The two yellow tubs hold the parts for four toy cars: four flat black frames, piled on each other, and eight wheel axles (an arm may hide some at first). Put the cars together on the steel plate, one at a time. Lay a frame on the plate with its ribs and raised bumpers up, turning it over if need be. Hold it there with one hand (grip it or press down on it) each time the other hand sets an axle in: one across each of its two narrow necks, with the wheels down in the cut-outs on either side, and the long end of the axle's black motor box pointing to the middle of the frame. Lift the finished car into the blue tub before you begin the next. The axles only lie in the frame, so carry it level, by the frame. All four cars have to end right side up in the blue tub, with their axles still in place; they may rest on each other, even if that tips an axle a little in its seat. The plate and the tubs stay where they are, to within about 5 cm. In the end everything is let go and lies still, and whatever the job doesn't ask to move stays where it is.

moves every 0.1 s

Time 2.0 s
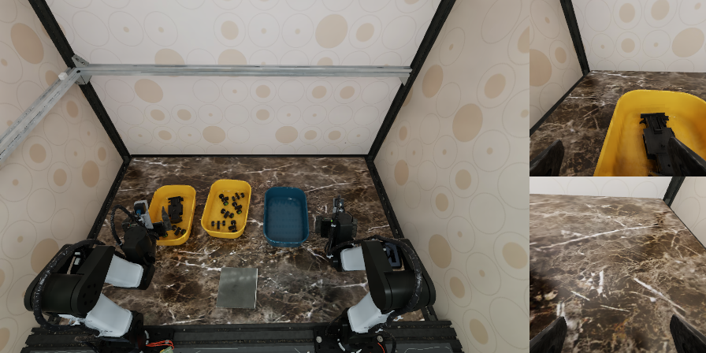C549 R567705378518547586598488485093 L402688373473514595596508526093

R499495500 L502501500497501499500
R499490500 L504501499493502499500
R498476501 L510502498484505497500
R496460503 L515500498476507496500
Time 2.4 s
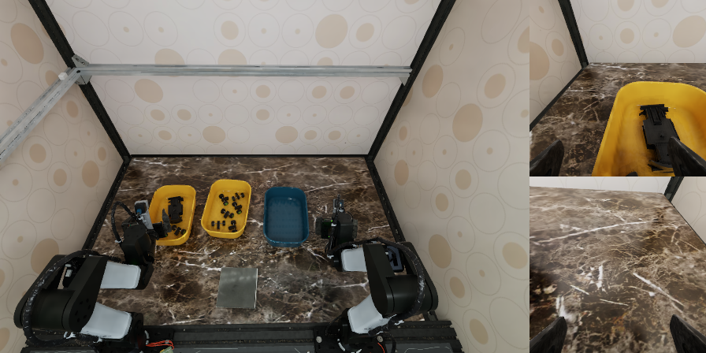C549 R567704377518550585598488486093 L402688372474522594597509524093

R494446506504500500500 L521506496465510494500
R493443505 L526520491454512493500
R489450501498500500500 L530537483445514492500
R484457498495499500500 L531544475441515492500
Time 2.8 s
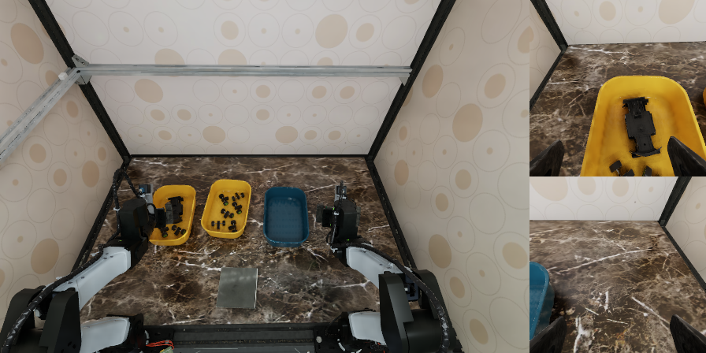C549 R565687379517545588598489486093 L407683375484546587599508513093

R468471497490494500500 L529543469443514493500
R457483496487491499500 L527539466447513493500
R441499496483486498500 L521531466458510494500
R432509496481483498500 L516521470469507496500
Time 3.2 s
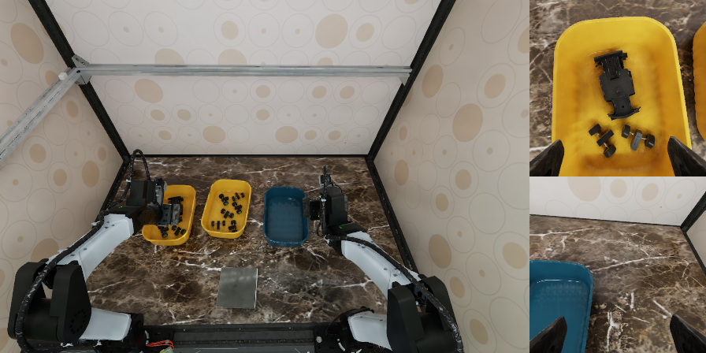C549 R551678380507552585599487499093 L415691372498582557600504499093

R426518496479482497500 L511513476480505497500
R424519495478481497500 L507506484488504499500
R423516495479480498500 L505502490494503499500
R422513496480480498500 L504499495497502500500
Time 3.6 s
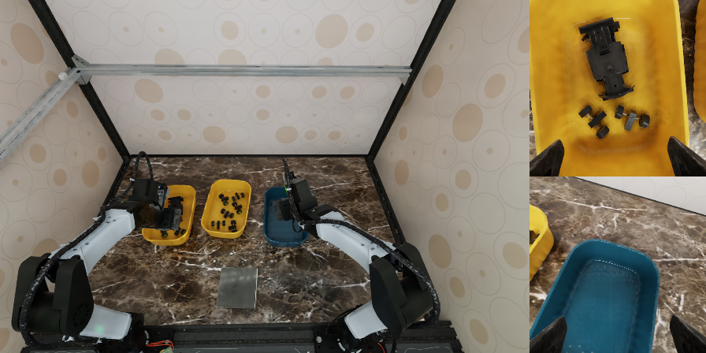C549 R525684380492568572596486524093 L416695367501590544600501496093

R422513495479479498500 L504498498
R421515493479479498500 L503497498
R426515491479479498500 L503497498
R432516489480480498500 L503497499
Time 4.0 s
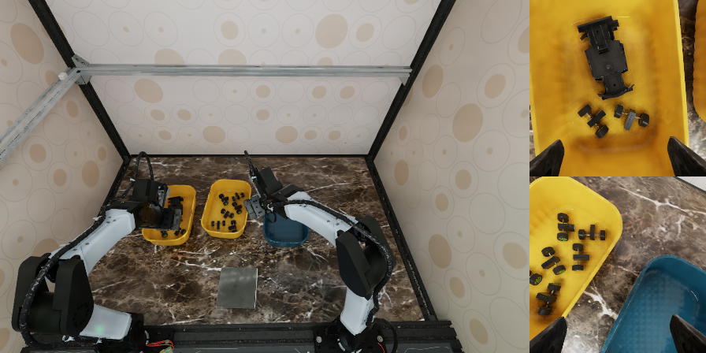C549 R496688381477581553587492549093 L417695366502590544600500496093

R443516488482482497500 L503497499
R451517488483483497500 L503497499
R468516487487487497500 L503497499
R481514488490491498500 L503497499
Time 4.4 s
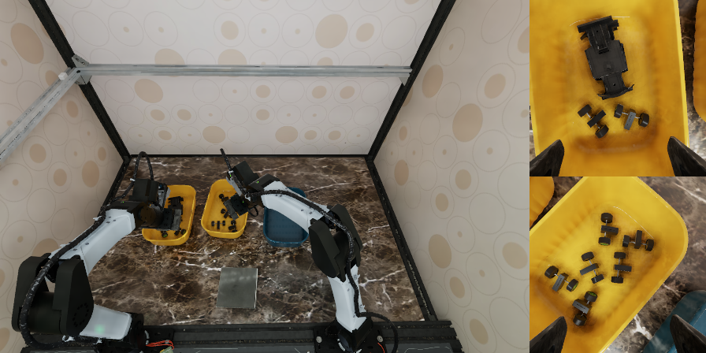C549 R481693381472588539579498561093 L417695366502590544600500495093

R493509488493494498500 L503497499
R496503492496496499500 L502497500
R496499495498497499500 L501497500
R496499496
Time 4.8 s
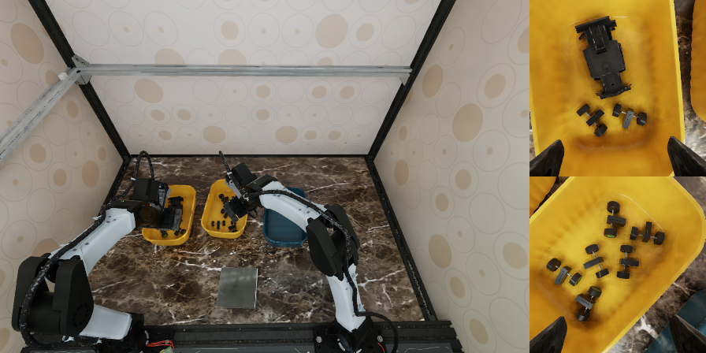C549 R481694379473590535578499563093 L417694366502590543600500495093

R496499496
R496499496
R496499496
R496500496
R496499497
R496499497
R496499496
R496500497
R496500497
R496500496
R496500496
R496500497
R496500496
R496500496
R496500496
R496500496
R496500497
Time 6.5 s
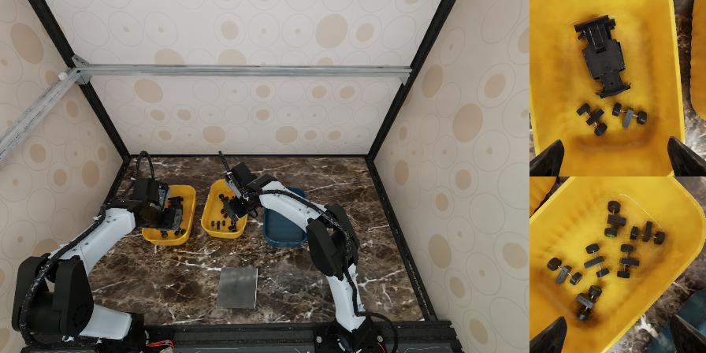C549 R481694379473590535577499563093 L417694366502590543600501494093

R496500497
R497500498
R499500498
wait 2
L499501507499498500500
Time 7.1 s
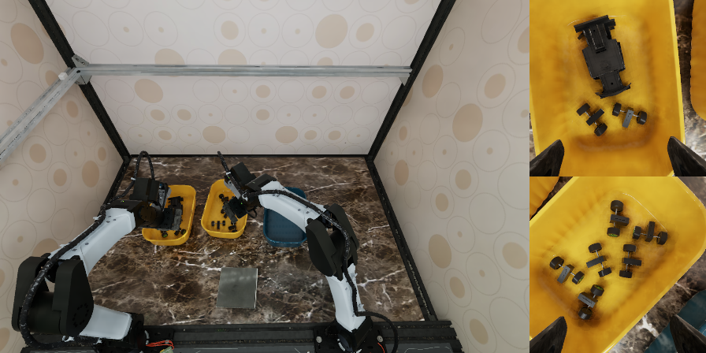C549 R480694379473590534577499564093 L417694366502590543600501494093

L498503514497497500500
L495507532495492499495
L492514543491487499495
L488519556489482499493
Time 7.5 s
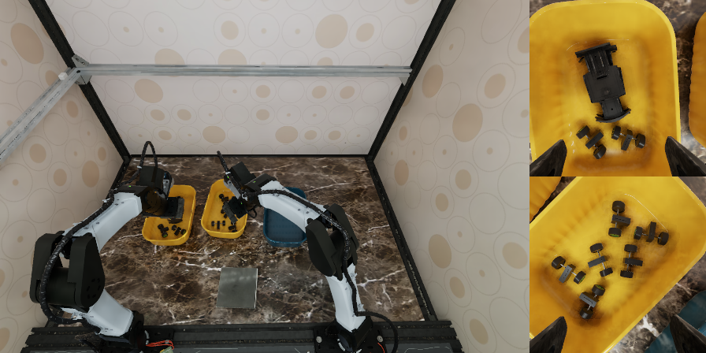C549 R480694378472590534576499565093 L418695378502592540600499498087

L485520562487479499493
L482522556487478499493
L480524546487478500493
L482527521488483501493
